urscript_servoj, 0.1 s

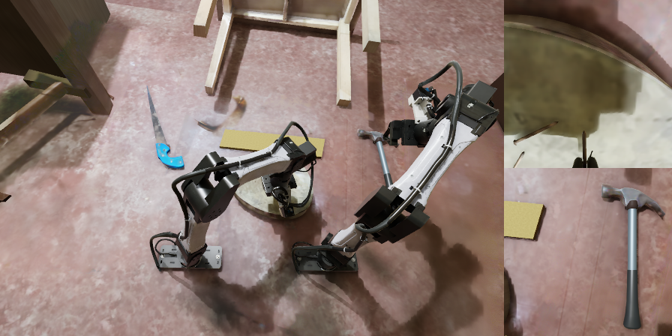R joints -41 92 112 -88 -18 -37, 281 -391 310, 49 1 -87, 1 -100 -1, 92. L joints -54 108 84 -69 0 111, 202 -52 84, -2 6 -100, -27 96 6, 1. Camera -162 40 915, 48 -1 -88, 2 -100 2
servoj([-0.7153, 1.5986, 1.9487, -1.5355, -0.3228, -0.6537]) # right
rq_move(0) # right
servoj([-0.9437, 1.8911, 1.4676, -1.2108, -0.0049, 1.9353]) # left
rq_move(251) # left

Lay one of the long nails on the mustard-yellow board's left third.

servoj([-0.9412, 1.8674, 1.4779, -1.2098, 0.0021, 1.9379]) # left
rq_move(255) # left
